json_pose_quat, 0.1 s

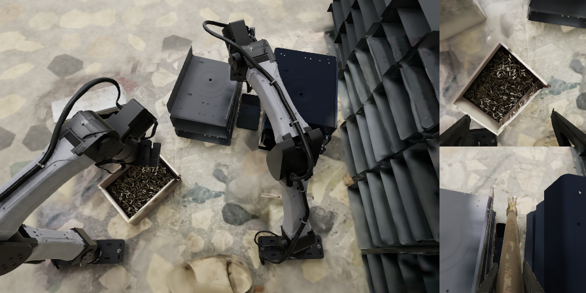R 514 -197 228, 54 -24 -81, -15 -97 18, 25. L 235 129 222, 24 -1 -97, -9 -100 -1, 90. Camera -27 -81 875, 40 -2 -91, -2 -100 1
{"right": {"position": [0.514, -0.197, 0.228], "rotation": [0.111, 0.950, -0.047, 0.289], "gripper": 0.025}, "left": {"position": [0.235, 0.129, 0.222], "rotation": [0.001, 0.992, -0.043, 0.120], "gripper": 0.090}}

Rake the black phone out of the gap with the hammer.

{"right": {"position": [0.531, -0.201, 0.214], "rotation": [0.087, 0.952, -0.073, 0.285], "gripper": 0.000}, "left": {"position": [0.235, 0.129, 0.223], "gripper": 0.091}}
